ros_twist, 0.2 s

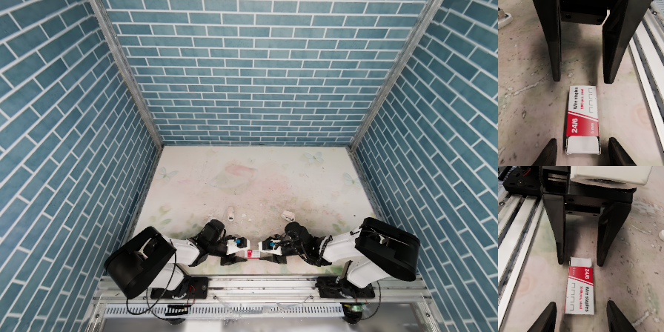R 119 2 39, 3 85 -52, 99 4 12, 45. L 120 73 17, 1 -83 -56, -100 -1 1, 47. Camera -133 65 884, 63 -1 -77, -1 -100 1

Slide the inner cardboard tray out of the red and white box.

right_twist: {linear: {x: 0.000, y: 0.004, z: -0.008}, angular: {x: 0.00, y: 0.14, z: -0.09}}
right_gripper: {position: 0.045}
left_twist: {linear: {x: 0.002, y: 0.000, z: 0.000}, angular: {x: 0.00, y: 0.00, z: 0.00}}
left_gripper: {position: 0.048}
